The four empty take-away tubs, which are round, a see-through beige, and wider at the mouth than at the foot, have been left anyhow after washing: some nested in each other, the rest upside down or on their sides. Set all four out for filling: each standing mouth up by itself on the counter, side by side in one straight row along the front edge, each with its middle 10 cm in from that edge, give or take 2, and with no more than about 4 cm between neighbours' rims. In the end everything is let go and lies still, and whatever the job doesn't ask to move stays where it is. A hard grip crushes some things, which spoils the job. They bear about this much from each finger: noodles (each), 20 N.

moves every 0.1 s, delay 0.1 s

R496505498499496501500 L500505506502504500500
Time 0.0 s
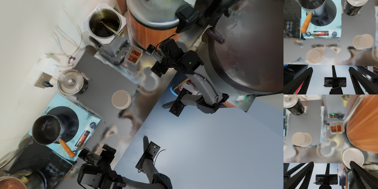C583 R522688314458587526555501584092 L449691198461589526555500584092

R491510495498492503500 L500510511503508500500
R475526488496478509500 L500525531510522500500
R460535481495466515500 L499534549517536503500
R447542476495455524500 L499541565525547507500
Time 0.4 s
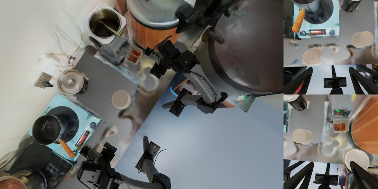C583 R518699311456589513542508590092 L450702203471590533564492576092

R438539473497449532500 L498538576531553511500
R433538473499447539494 L496534582537555517495
R429537473500447543494 L494533586541556519495
R428539473501449547500 L495536585544554521500
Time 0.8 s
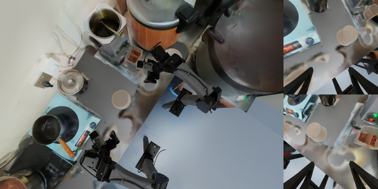C583 R503719303437575479494523597087 L451721222494576565591478535088

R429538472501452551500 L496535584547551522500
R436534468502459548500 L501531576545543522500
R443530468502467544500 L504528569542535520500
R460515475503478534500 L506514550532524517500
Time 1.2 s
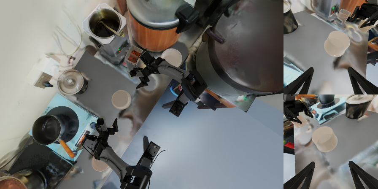C583 R486740295430550449450517585087 L452740243520550585598482487088

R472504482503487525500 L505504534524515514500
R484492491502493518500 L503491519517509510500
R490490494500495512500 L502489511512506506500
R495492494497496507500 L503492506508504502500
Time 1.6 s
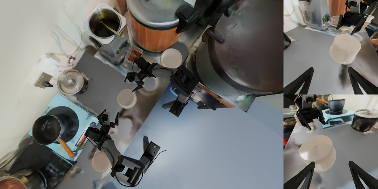C583 R479742292426540445441502581087 L452743251523538590597498476088

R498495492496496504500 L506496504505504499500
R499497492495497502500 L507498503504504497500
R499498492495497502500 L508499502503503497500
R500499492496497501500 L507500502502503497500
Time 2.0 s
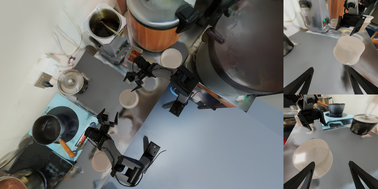C583 R478741292426537444440500580087 L452742252524535590597500474088

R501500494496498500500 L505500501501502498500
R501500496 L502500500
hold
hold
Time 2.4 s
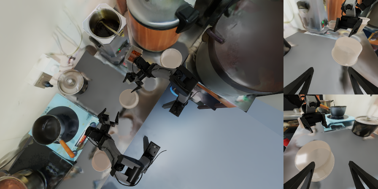C583 R478741291427534441438502579087 L453742252526534590596499472088

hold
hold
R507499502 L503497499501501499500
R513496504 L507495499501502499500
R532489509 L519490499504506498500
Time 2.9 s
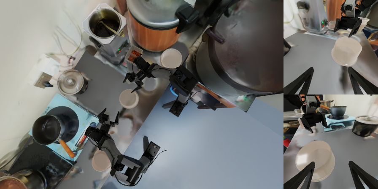C583 R479741290427534441438502578087 L453741252527533590596498472088

R548482513501499500500 L530487499506510498500
R547485510 L536493502506510498500
R538489500502497502500 L535497505506509499500
R520495491503496503500 L524497506506506501500
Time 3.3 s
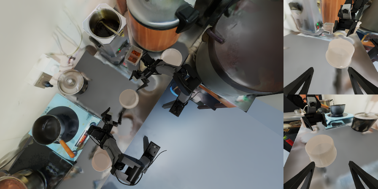C583 R491741295426535442440505580087 L463743252537529588593493464088

R509501487502496502500 L511494507506503504500
R505499491502498502500 L501491506505500505500
R502495496502499503500 L499492503504500504500
R500492499503499504500 L499493502503500503500
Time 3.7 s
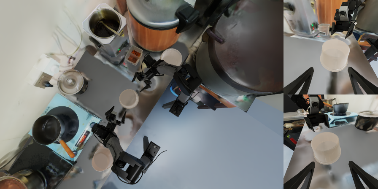C583 R493743292428535440438506578087 L466743254539526588592495461088

R500491500503499504500 L500494501502500502500
R500491500503499503500 L500494501
R500491500503499503500 L500494500
R500492500503499503500 L500495500
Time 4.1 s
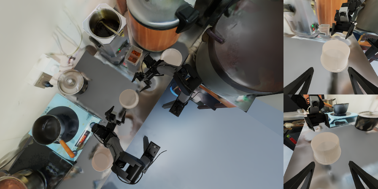C583 R493743292428535440437505578087 L465743254539526589592496461088

R501492500502499502500 L500495500
R501494500 L500495500
R501497500 L500496500
L500496500
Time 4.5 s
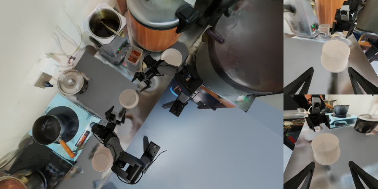C583 R493742292428535440436501577087 L465743254539526589592496461088

R500498501 L500496500
R499498501 L500497500
R499498502
R499499502
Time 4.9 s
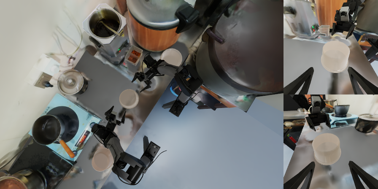C583 R493742291428535440436502577087 L465742254538525589592498461088

hold
hold
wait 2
R498505498 L502505503
R496509495 L504510505
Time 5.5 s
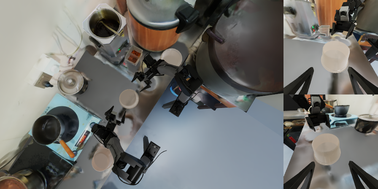C583 R493741292428535440436502577087 L466742254538525589592498461088

R491521489 L508522511
R487533482 L510532516
R486539480 L508541519
R484542484 L505544519498496500500
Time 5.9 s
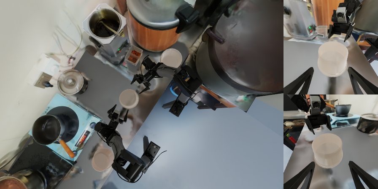C583 R491745287429534438435502576087 L471745257542523588591498458088

R484538491501503500500 L500536518498495502500
R486532493502504500500 L497528517499495503500
R490520493502502501500 L499517513500497503500
R494512491501499501500 L502511509501499502500
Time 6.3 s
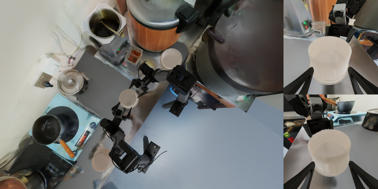C583 R488753282429532437435504576087 L474753261543523587590497457088

R496504493 L506504506500501500500
R499499494500498500500 L508500503
R499487494 L508488502499503499500
R499475494 L508476502499503499500
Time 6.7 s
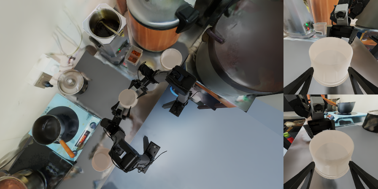C583 R487752281429532437434503575087 L473753263541523588591499458088

R498472495 L508473503
R498476495 L507477503
R498489495 L507491503498503497500
R499497495 L507499503497503497500
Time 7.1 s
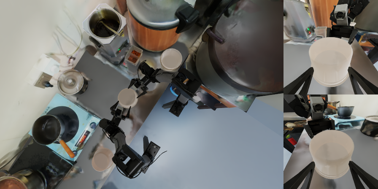C583 R487744281429531437434503575087 L474744262541522589591501458088

R498499495 L507500504498503498500
R497498496 L506499504499503499500
R496498497 L505498505
R496498497 L505498505
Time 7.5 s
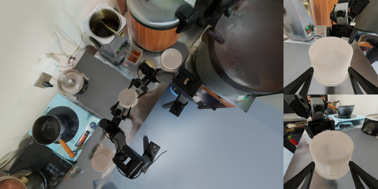C583 R488745281430532436434504575087 L474745262541523588591498458088

R496498497 L505498504
R498499496 L505498504
R498499496 L506498504
R498499496 L506498503
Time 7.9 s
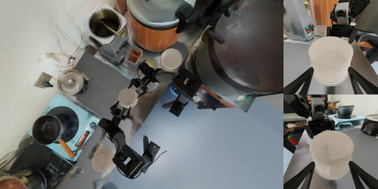C583 R487744281430532436434504575087 L474745262541523588591497458088

R498493496498499499500 L506492504499503497500
R497487496496499497500 L507486505498503494500
R498474497486501488500 L508473508493503483500
R500465497476502480500 L511463509488503472500
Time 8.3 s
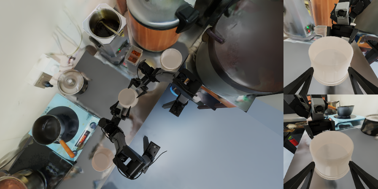C583 R487741282430532436435507575087 L473742263542524588591493459088

R505465497465504471500 L515463509482503460500
R512471496456506465500 L521467508477503451500
R519482496450509460500 L527478506474501445500
R521490495446511458500 L528484505472498442500
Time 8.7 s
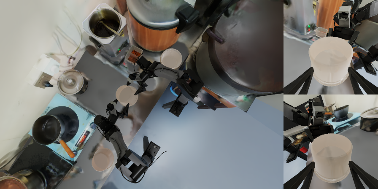C583 R486729285432530433446542573087 L473732267548522585582454465088

R522498496444514457500 L526490506471494443500
R521503496444516457500 L522493508470491446500
R521507496446518457500 L519495510470487451500
R523509496446521457500 L515496512470483455500
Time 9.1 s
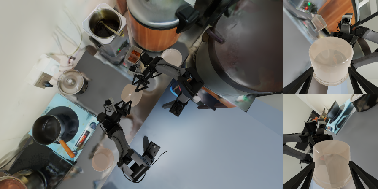C583 R491727288430524433480584551087 L481730268554520582543410493088

R524511495449523456500 L513499514468480460500
R522508496453525457500 L509499517467477465500
R520509496457526457500 L506504518464474471500
R521514493458526454500 L506513517460473472500
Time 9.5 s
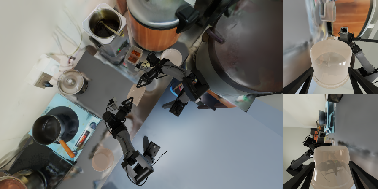C583 R498730290422529444525596514087 L487729270552526581503404529088

R521520491460526452500 L507521516455473475500
R521521490462526451500 L508527515451474477500
R522524486464525449500 L510533512447476481500
R524526480465524447500 L514539507444479483500
